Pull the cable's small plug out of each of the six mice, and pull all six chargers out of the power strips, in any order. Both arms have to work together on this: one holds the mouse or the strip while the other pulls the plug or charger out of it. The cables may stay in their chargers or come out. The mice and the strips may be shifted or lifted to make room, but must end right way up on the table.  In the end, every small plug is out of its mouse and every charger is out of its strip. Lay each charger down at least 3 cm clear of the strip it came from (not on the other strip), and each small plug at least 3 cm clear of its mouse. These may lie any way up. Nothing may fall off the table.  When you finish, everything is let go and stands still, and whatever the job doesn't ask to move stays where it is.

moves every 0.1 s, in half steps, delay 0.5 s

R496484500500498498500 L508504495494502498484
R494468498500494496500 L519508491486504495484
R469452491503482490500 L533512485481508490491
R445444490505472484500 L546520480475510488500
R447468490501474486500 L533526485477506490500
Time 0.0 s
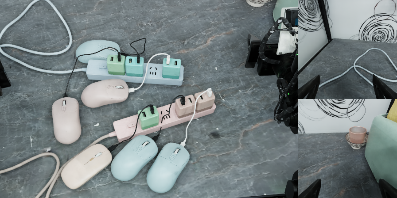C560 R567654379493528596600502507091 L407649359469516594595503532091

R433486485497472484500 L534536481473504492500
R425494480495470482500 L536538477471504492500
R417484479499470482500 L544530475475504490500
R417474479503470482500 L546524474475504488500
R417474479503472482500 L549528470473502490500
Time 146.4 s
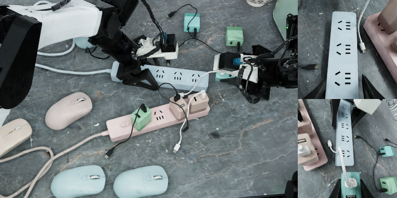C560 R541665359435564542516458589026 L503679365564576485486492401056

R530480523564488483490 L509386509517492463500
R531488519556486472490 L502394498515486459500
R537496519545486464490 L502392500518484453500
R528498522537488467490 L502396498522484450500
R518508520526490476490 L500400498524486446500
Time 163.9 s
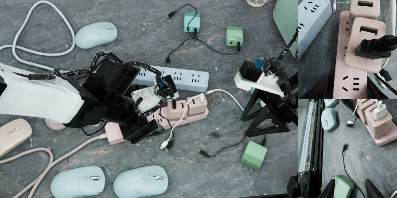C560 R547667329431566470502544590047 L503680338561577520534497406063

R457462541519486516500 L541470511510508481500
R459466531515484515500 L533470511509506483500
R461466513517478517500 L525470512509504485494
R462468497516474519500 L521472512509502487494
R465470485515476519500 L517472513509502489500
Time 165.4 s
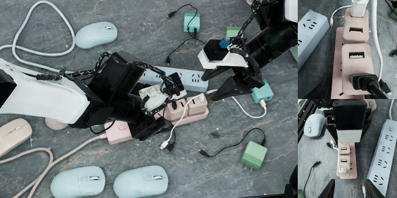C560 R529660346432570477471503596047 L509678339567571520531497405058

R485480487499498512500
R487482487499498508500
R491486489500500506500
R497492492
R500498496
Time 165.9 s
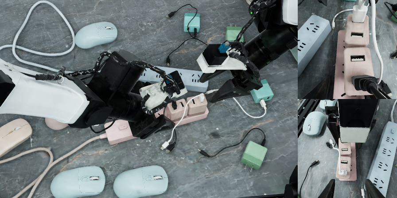C560 R528661346431569477468499595047 L509677340568570521531498405058

hold
hold
hold
hold
hold
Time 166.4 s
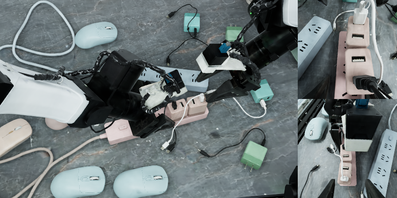C560 R526658344428566478467497594047 L509677340568570522532499405058

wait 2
R497504492498502500500 L497502492498504500500
R491504483496506500500 L495502486498508500500
R483526483496506500500 L497506486498508500500
R475542490 L499510486498506500500
R474548502506502502500 L499510490
R475550510508502503500 L499512490
R483536517506502502500 L501510492
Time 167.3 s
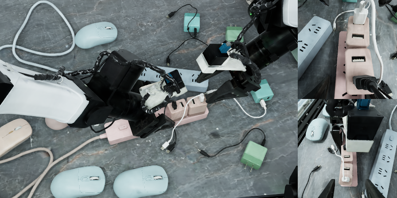C560 R526659343428566477468499595047 L509677340568570522532499405058

R487522515506502502500 L502510494
R491510513506502502500 L502508494
R491506509 L500510494
R492504505 L500510494
R492504505 L500510494
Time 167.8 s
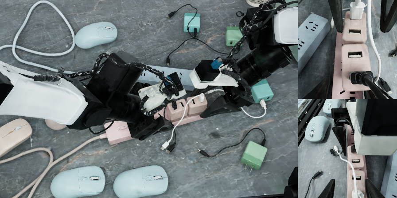C560 R524666339429566476469501595047 L509678339568571521531498405058

R494502504500500502460 L500510494498504500460
R496502502500500502460 L498512494498504500460
R498502500500500500473 L498512496498502502460
R500502500500500500475 L498512496498502502460
R500502500500500500475 L498512496498502502460
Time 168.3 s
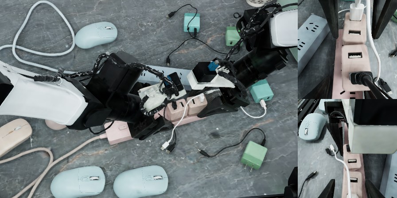C560 R523668341428566478470499595047 L509677339568570521530499405058

R500502500500500500475 L498510496
L485530487493502509490
R500500500498500500490 L472550478489500517490
R500500500 L472550478487500517490
R498488502 L470552475487500517490
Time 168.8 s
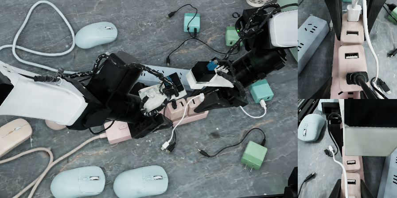C560 R522668341428566478470499595026 L509677339569570520529498404044

R496476502496500502490 L468554475486500519490
R496474502 L468554475486500519490
R496472502 L468554475486500519490
R496474504488500497490 L468554475486500519490
R493474507482500495490 L468554477486498519490
R494474505490500499490 L466554477486498519490
R496474502502502504490 L466554475486498521490
R498474494515502507490 L466554473488500521490
R499474492525502508490 L466554475488500521490
R498468494520502506490 L470548477490500519490
R496462502510500503490 L473544482489496517490
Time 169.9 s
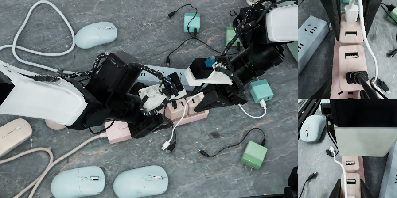C560 R522667342430566474469504595026 L509677339570569520529497404044

R493458507506498502490 L477536490489494515490
R493456509504498502490 L479532492491492513490
R493454509 L482526495491492511490
R493452509502500502490 L484522497493492509490
R491452509 L486520497493494509490
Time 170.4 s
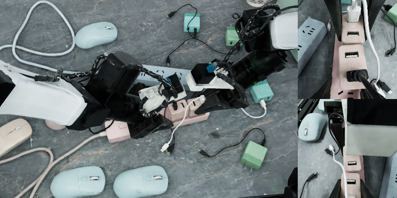C560 R523668340429567479470499596026 L510677338571568518526499403044

R491450507500500504490 L488518499495494508490
R491452507 L486520497493494509490
R489454507502500506490 L484522497493494511490
R489456507503500508490 L482524495493492511490
R489458507503500508490 L482524497493492511490
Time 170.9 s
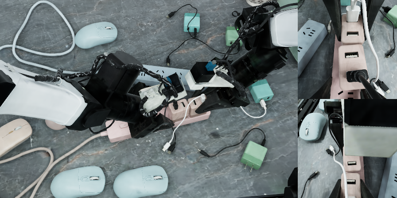C560 R523667340431568478470500595026 L510677339572567518526499403044

R487458507503500508490 L482524497493492513490
R489458507503500508490 L482524497493492513490
R488460505503500508490 L482526495493492513490
R488464503503500510490 L482526495493492513490
R486468503503500510490 L480528494491494513490
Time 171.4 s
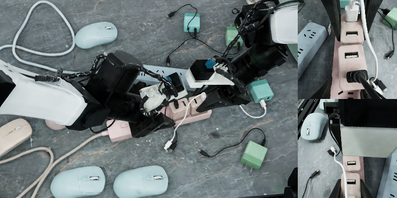C560 R523666340432569477470502595026 L511676339573566518526499403044

R486474501501500512490 L479530492491494515490
R488484501501500510490 L479528492491494515490
R500514494 L485516493493494509490
R503524492494500500490 L487516493493494509490
R503524492494500500490 L487516493493494509490
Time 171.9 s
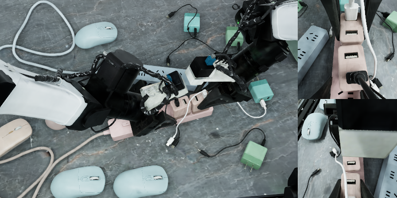C560 R524664341433571477470502595026 L511675339573565520526499403044

R503522492494500500490 L487516493493496509490
R501522492494500498490 L487516493493496509490
R501520492 L487516493493496509490
R501520492 L487516493493494509490
R501520492 L487516493493494509490
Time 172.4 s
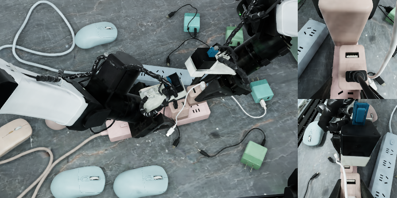C560 R522658342429567480470497595026 L510677339572567519527499404044

R501520492 L487516493493494509490
R501520492 L487516493493494509490
R504496496498500498490 L492508495496498506490
R506474500500500500490 L500500498500500500490
R510464503
R512454503
R512456503
R524472502505500490490
R540488501493508485490
R552496500483518483490
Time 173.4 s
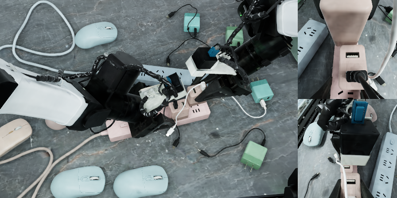C560 R522657342428567479471498596026 L510677339572567519527499404044

R575516494473528484490
R589536487469532481490
R600552476467532481490
R601564464467526481490
R599566462471520482490
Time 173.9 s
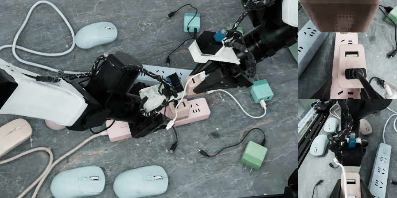C560 R520648342423559478472500596026 L510677339572567519527499404044

R598568458471516484490
R598572454471514484490
R597572448469510481490
R595570441463510481490
R592566435457510483490
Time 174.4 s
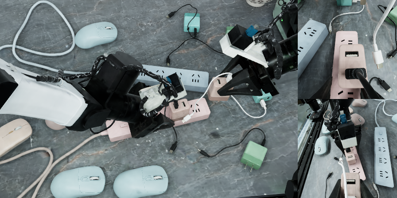C560 R534651341417554486495517598026 L510677339572567519527499404044

R578556432451512484490
R564544431449512486490
R559542439445510490490
R562546447438510493490
R558550453434510495490
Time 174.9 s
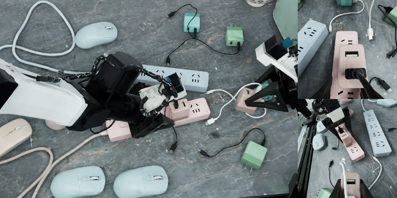C560 R550659340414550497515532594026 L510677339572567519527499404044

R552546458436510495490
R536536457438512493490 L500498500
R528532454436514495490 L500494500
R522530454436516495490 L500490500
R518532453436518497490 L500484500
